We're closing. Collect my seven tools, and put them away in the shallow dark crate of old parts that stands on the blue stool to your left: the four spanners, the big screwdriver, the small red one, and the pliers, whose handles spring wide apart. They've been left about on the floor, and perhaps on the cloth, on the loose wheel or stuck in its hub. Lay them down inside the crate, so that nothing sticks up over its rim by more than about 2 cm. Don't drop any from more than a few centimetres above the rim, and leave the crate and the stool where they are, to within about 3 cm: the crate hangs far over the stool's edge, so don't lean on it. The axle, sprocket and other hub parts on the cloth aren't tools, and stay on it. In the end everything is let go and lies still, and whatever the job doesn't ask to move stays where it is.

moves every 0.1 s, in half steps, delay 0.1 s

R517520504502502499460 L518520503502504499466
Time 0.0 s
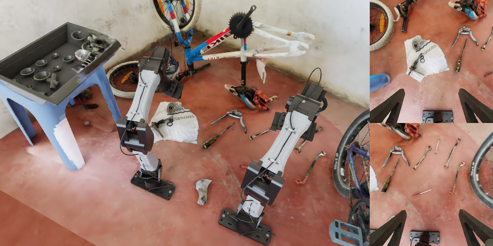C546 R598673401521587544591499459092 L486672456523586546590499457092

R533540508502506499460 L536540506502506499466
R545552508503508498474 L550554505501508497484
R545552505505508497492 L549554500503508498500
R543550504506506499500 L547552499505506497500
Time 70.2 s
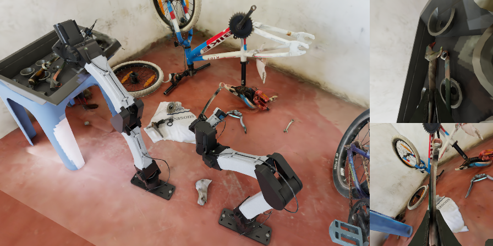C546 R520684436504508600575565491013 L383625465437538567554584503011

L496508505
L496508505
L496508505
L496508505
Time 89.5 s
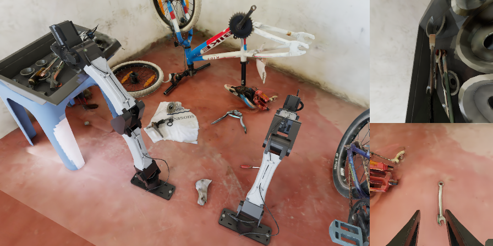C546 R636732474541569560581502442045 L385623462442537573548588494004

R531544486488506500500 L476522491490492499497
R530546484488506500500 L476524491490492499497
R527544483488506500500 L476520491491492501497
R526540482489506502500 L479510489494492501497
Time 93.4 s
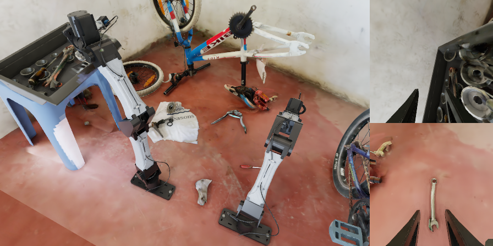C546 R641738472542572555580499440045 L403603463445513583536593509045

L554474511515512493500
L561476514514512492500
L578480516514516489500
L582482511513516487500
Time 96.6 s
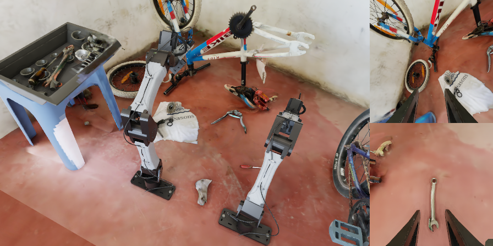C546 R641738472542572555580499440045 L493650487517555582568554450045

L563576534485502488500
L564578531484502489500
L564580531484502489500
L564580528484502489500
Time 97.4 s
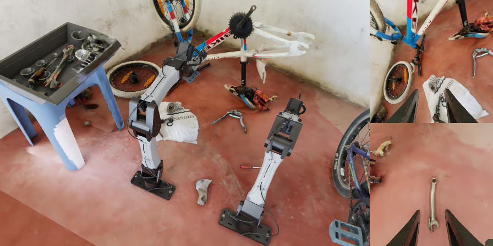C546 R641738472542572555580499440045 L510671492525563574569541441045

L568586519483504487500
L568586519483504487500
L569588516484504489500
L568588515484504489500
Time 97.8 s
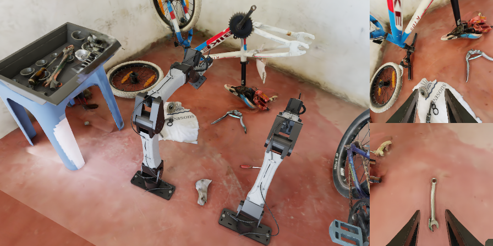C546 R641738472542572555580499440045 L519682495529566569570535437045

L568590512484504489500
L568590512483504487500
L567590510483504487500
L566592509484504489500
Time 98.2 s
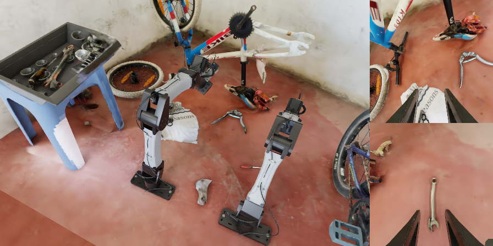C546 R641738472542572555580499440045 L529694497535569564570527433045

L567592506484504489500
L568594503484504489500
L568594503482504490500
L567596501482504490500
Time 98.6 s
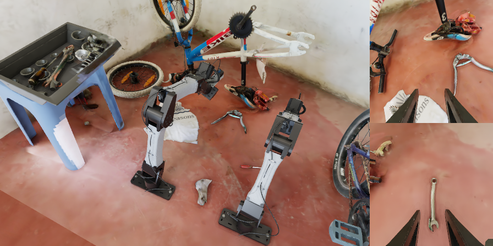C546 R641738472542572555580499440045 L538706498539570559569520430045

L565594502484504489500
L566592500485504488500
L563596496484504489500
L564600493482504490500
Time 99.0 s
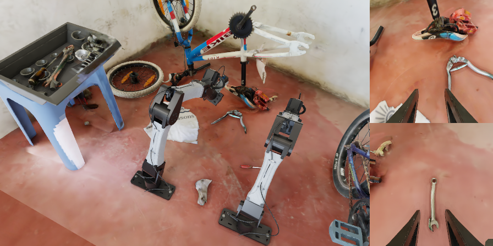C546 R641738472542572555580499440045 L546715498544571556568514428045

L559596492482504490500
L551586492485502491500
L545570493488502491500
L532554494490502492500
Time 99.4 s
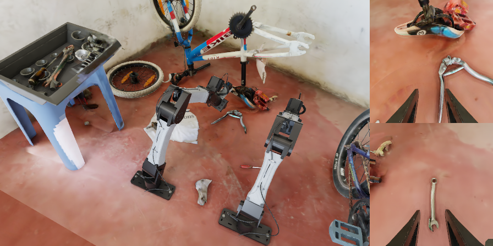C546 R641738472542572555580499440045 L554727498548572551568507427045

L529550494491502494500
L527550495491502494500
L526554493491502496500
L525554491489502497500
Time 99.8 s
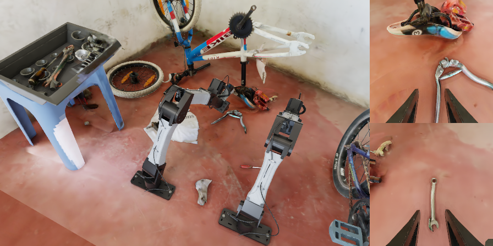C546 R641738472542572555580499440045 L557729498550571550567505426045

L524548493491502496500
L525542494492502495500
L526540496494502494500
L525542494492502495500
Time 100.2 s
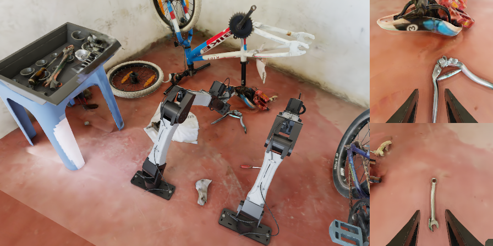C546 R641738472542572555580499440045 L558733497551572548567503426045

L520540495493502497500
L517534494494502499500
L517528497
L515528498
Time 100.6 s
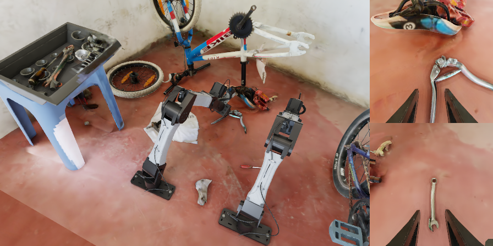C546 R641738472542572555580499440045 L559735497551572547567502426045

L515528498
L513526499
L512522497
L510506501
L507494503
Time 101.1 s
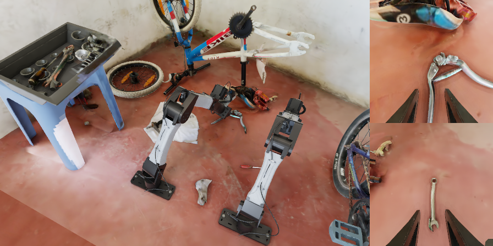C546 R641738472542572555580499440045 L560739496551573545566500425045

L505492504
L503492505
L503494505
L503494505
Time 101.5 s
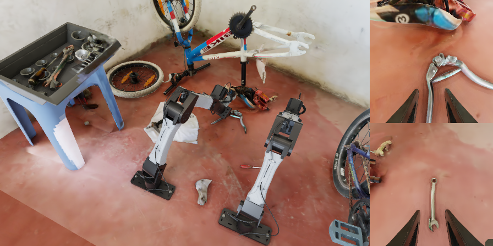C546 R641738472542572555580499440045 L561739496552573545566500425045

L502494503
hold
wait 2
R499512498 L493514500500504500500
R501524497 L488524496500508500500
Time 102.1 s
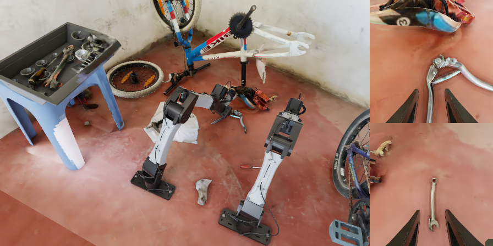C546 R641738472542572555580499440045 L561738497552572546566500425045

R501522497 L486528492498508501500
R500526500 L481544488496508505500
R502530499 L477552489495504508500
R502534499 L475554490495502508500
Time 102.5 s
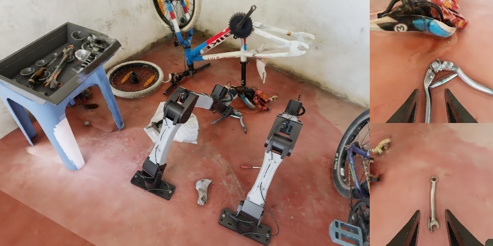C546 R641739472543571556580499440045 L563738497556569545564499423045

R501534497 L475548490495502508500
R501536497 L476544491495502508500
R502534499 L476542491495502508500
R502536499 L474546492495500508500
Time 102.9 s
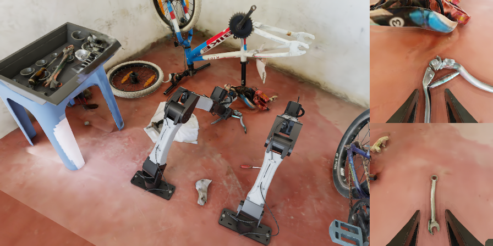C546 R641742472543571556580499440045 L563741496556569545563499423045

R501538497 L474548492495500508500
R501534497 L474544492495500508500
R501526497 L473536491495500508500
R502520499 L474530492495500508500
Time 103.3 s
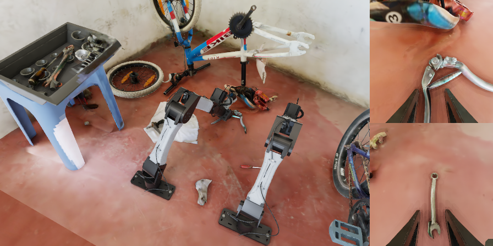C546 R640744472542572555580499440045 L563743496556570544563498422045

R502518499 L474528492497500507500
R502518499 L475526494497500507500
R502518499 L474528492497500507500
R501516497 L480520494497500507500
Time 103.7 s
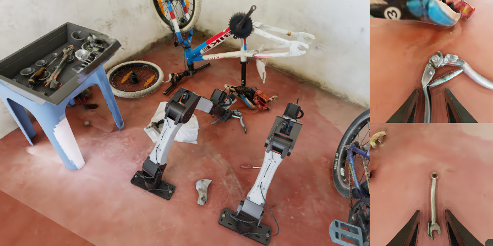C546 R641745472542572555580499440045 L562745496556570544563498423045

R501510497 L488512496
R501506497 L491508496
R501506497 L491508496
R501506497 L491508496
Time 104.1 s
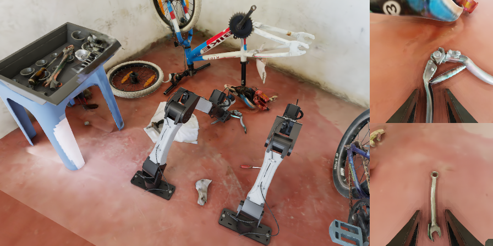C546 R641746472542572555580499440045 L561746496555571544563499422045

R501506497 L492508498
R499506498 L492508498
R501506497 L493508497
R499506498 L493508497
R499506498 L493508497
R499506498 L493506497
R499506498 L493506497
R499506498 L495506496
R499506498 L496506498
R499506498 L496506498
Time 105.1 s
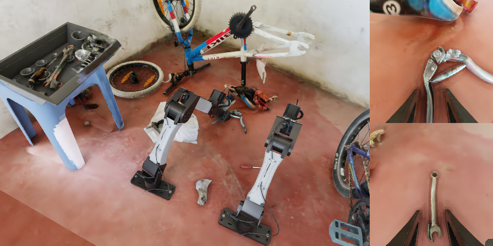C546 R641746472542572555580499440045 L561746496555571544562499422045

R499506498 L498506497
R499504498 L498506497
R499504498 L496506498
R499504498 L496506498
R499502498498500501460 L497504499498500501460
R499500498498500501460 L498500501498500501460
R501500497498502501479 L503498498497502499478
R502500496498502501494 L510498496499502498489
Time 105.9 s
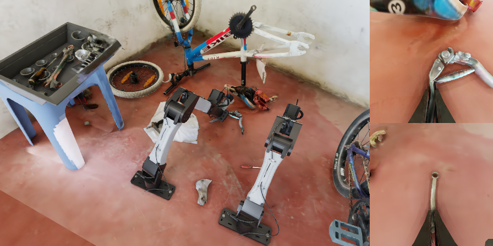C546 R640746472542572556580500440007 L559746497554571545564500423012

R501500497498502501495 L510498496499502498489
R501500497498502501495 L510498496499502498489
L510498496
L510498496
L510498496
L508498498
L508498498
L508498498
L508498498
L506498499
L504498500
L506498501
L506498501
L506498501
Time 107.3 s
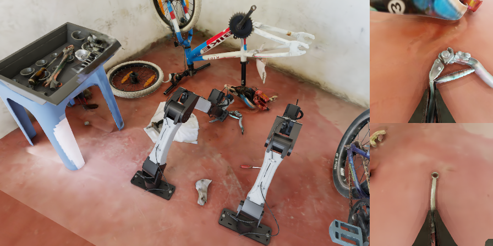C546 R640746472542572556580500440007 L559746497554571544563500423012

L504498502
L504498502
hold
hold
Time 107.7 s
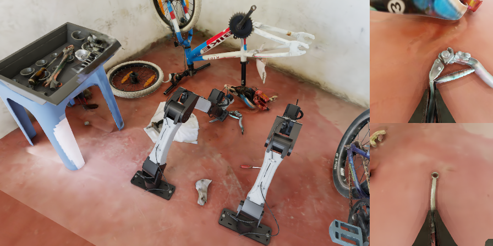C546 R640746472542572556580500440007 L559746497554572544563499423012

hold
R491488496501500502495 L488474503501496502490
R481476495505500504495 L473448510504494502490
R472466496508498505495 L460422515508490502490
R471464495508498505495 L463418516510490501490
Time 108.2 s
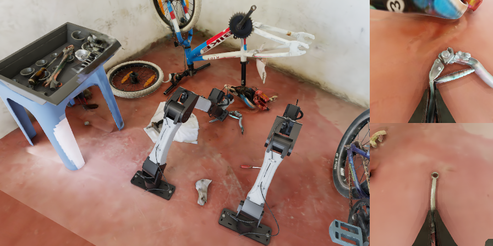C546 R640746472542571556580500440007 L559745496553573542563499423012

R467452497510498505495 L456398525515488498490
R462442500513496506495 L449376531521484496490
R457430503518496506495 L442352536526482496490
R464432510518496506495 L459356540529484494490
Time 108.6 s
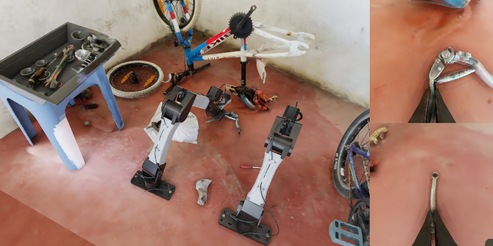C546 R637746468540572556580502440007 L551743494547579540567498425012

R470430516517496504495 L476362538531488490490
R465418519520494502495 L471360529531488490490
R456408520523492502495 L459350525531486493490
R460410522522492501495 L463356528531486493490
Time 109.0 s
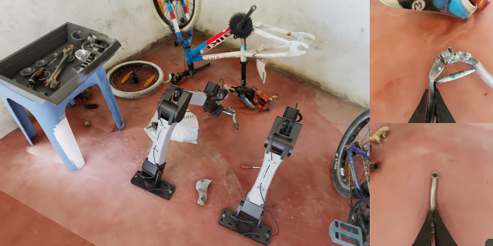C546 R635746467539572557580504440007 L548737496545578543569501428012

R460400527524492501495 L459344532534484491490
R466398528525492499495 L463362528530486491490
R460388527528492499495 L455356523531484493490
R458380528529492498495 L448344523534482493490
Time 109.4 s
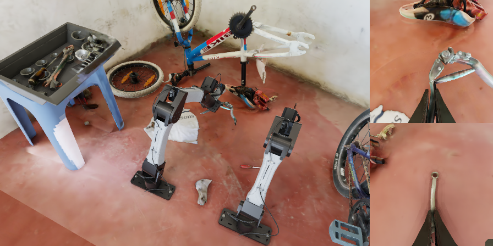C546 R631746466535573559581508442007 L543727497542577548572504431012

R467380530528494497495 L457356522532486492490
R469372531530494496495 L453348522534484491490
R477374531530496496495 L460366520531486493490
R473370528532494494495 L451358516532484494490
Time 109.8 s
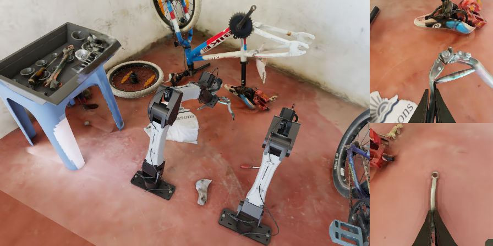C546 R627744466533573561582511443007 L539719497540575553575507434012

R468366529535494495495 L446342515535482492490
R473374528532494494495 L454350517535484492490
R470372528530494496495 L450338519537482491490
R477380528527496495495 L461362517532486492490
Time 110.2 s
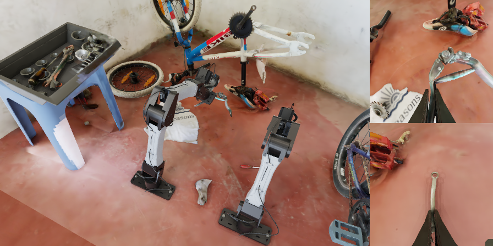C546 R624740466531570564582514445007 L533711496536574557577510438012

R479384527527496495495 L467370518532486492490
R474380526529496494495 L460348520539484490490
R477384524529496494495 L464352518536486490490
R482384525527496495495 L469356519536488490490
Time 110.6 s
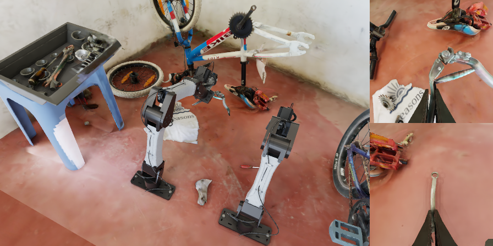C546 R622739466530569566582516446007 L530709495533574558579512439012

R478380525529496494495 L462342519538486489490
R480384524527496495495 L466354517536488490490
R482386525526496493495 L468358517536488490490
R475380525529494494495 L460340515540486489490
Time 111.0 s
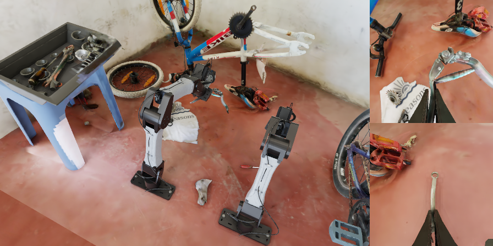C546 R621738466530568567583517446007 L528705495532573560580513441012

R477384524527496495495 L464350515538486489490
R480386524527496495495 L467358515536488490490
R482386525527496495495 L473362517536490490490
R476384522529496494495 L459348509537486491490
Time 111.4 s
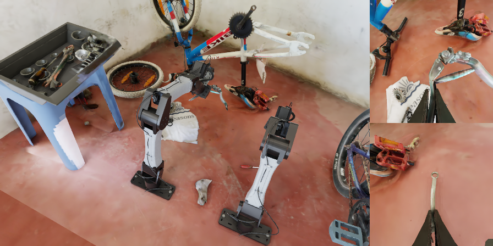C546 R619736466529567568583519447007 L526700496531572563581515443012

R478384521527496495495 L459352509536486490490
R480386524526496493495 L465352512538488489490
R476384522527494495495 L456338508540486489490
R478388521527496495495 L459352506539486490490
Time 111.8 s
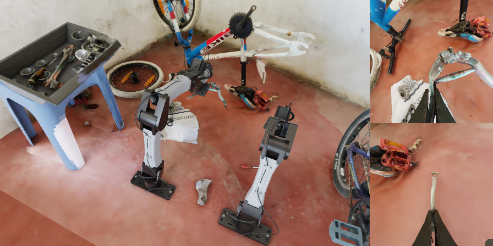C546 R618735466528566569583520448007 L523696495529571564582516445012

R480388521527496495495 L463362509536488490490
R474384523530494496495 L455346507539486490490
R476386522527496495495 L458356505537486491490
R479390523527496495495 L463362504537488491490
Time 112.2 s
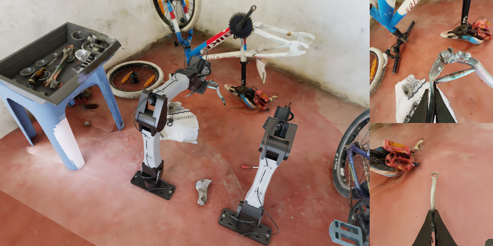C546 R616734465527565571583521449007 L520691495527570566584517448012

R481390523526496493495 L465364505537488491490
R476388517527494495495 L452350502539486490490
R477388519527496495495 L453354501537486491490
R478388521527496495495 L459356502537488491490
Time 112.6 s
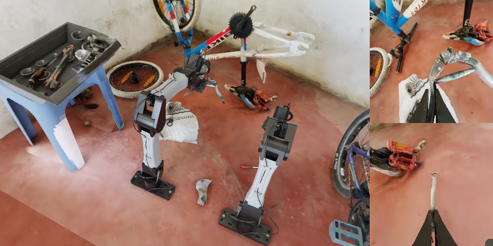C546 R615733465526565572583522449007 L519689495526569568584518449012

R473384521527494495495 L451342497540486492490
R477390519527494495495 L455356495537488491490
R469384519530494496495 L441340492540484492490
R474388518528496497495 L449350494540486492490
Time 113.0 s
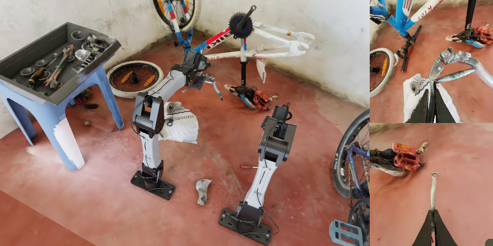C546 R613731465526563573584523451007 L516683495525567570585519452012

R477392519526496496495 L457362496539488490490
R481394519526496496495 L462372495537488491490
R473390517527494495495 L447358490538486493490
R474390516527494495495 L450360491538486493490
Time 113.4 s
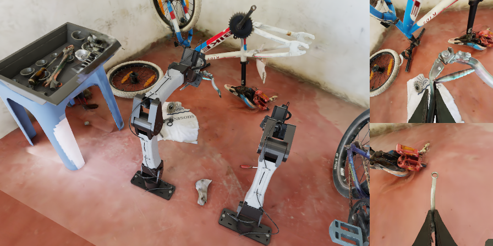C546 R611730465525562574584525451007 L513679494523565572586520454012

R477390519527496495495 L454362493537486491490
R473388517528496497495 L447348486540484492490
R474392516527496495495 L449362487535486492490
R467388515528494497495 L435346482540484492490
